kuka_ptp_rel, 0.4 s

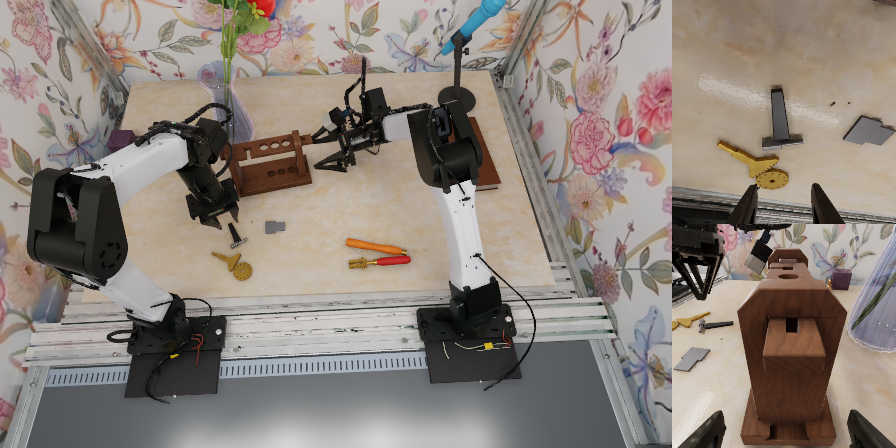R joints 17 139 92 -10 -79 -56, 421 2 73, -19 97 -17, 98 19 0, 77. L joints -17 94 64 -66 9 -38, 233 204 78, -13 -13 -98, 37 -93 7, 37. Camera -191 -34 829, 47 -1 -88, -4 -100 -1

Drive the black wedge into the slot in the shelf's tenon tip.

R: GRIP(77.6)
L: PTP_REL {A1 -0.88, A2 1.66, A3 -0.71, A4 1.90, A5 0.19, A6 -2.30}
L: GRIP(36.5)
